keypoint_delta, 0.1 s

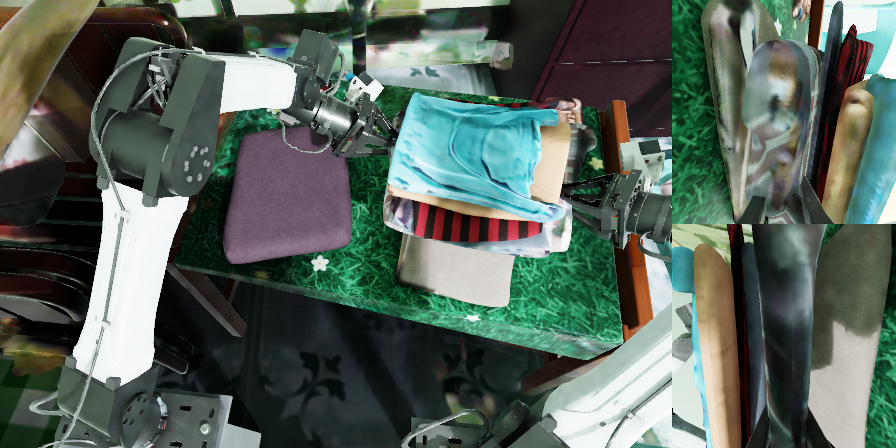R 303 548 343, -73 40 55, 39 91 -14, 22. L 67 566 463, 87 46 -16, 45 -89 -7, 21. Camera 686, -5 87 49, 100 5 0

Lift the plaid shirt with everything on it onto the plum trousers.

R500503499510527495494487501 L503498498492509494512473491
